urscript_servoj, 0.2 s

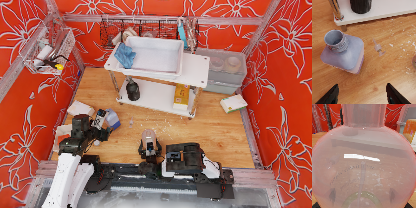R joints 91 123 38 62 80 23, 159 36 52, 98 17 -7, 17 -98 1, 74. L joints -2 28 31 -49 16 17, 192 257 142, 67 -29 -69, -40 -91 -1, 69. Camera -173 -21 932, 55 3 -84, 5 -100 0
servoj([1.5841, 2.1544, 0.6611, 1.0796, 1.4025, 0.4079]) # right
rq_move(55) # right
servoj([-0.0280, 0.4820, 0.5489, -0.8573, 0.2755, 0.2904]) # left
rq_move(69) # left

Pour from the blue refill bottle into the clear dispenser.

rq_move(167) # right
servoj([0.4552, 0.6457, 0.6214, -1.0222, 0.7776, 0.9437]) # left
rq_move(41) # left
